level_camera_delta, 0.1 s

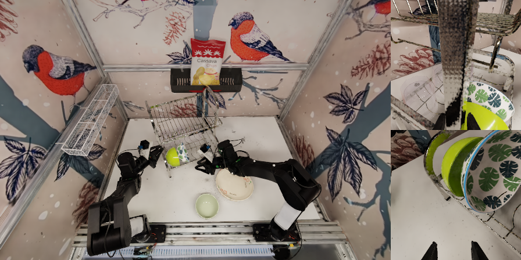R 11 777 402, -88 47 12, 30 32 90, 32. L -186 696 455, 62 10 78, 78 -2 -62, 21. Camera 898, 0 77 64, 100 1 0

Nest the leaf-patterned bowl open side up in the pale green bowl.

R483475515506497509501 L500500500500500500479
